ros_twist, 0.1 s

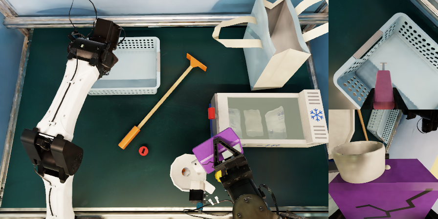R 219 -136 268, 87 29 -41, 30 35 89, 80. L 527 231 135, 36 33 -87, 71 -70 3, 24. Camera 150 -1 853, 29 1 -96, 0 -100 -1

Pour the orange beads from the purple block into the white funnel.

right_twist: {linear: {x: 0.000, y: 0.000, z: 0.000}, angular: {x: 0.00, y: 0.00, z: 0.00}}
right_gripper: {position: 0.039}
left_twist: {linear: {x: 0.047, y: 0.024, z: -0.056}, angular: {x: 0.09, y: -0.03, z: 0.00}}
left_gripper: {position: 0.000}
